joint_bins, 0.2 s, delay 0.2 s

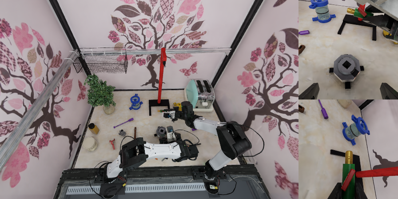R joints 23 95 47 18 -28 -67, 381 -68 146, 54 72 -43, 69 -10 72, 17. L joints -82 121 95 -70 -60 -98, 200 -57 138, 85 19 -49, 22 -98 1, 87. Camera -127 63 894, 65 -1 -76, -3 -100 -1

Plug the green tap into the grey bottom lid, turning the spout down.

128 128 128 128 128 128 0 133 135 121 140 127 132 254
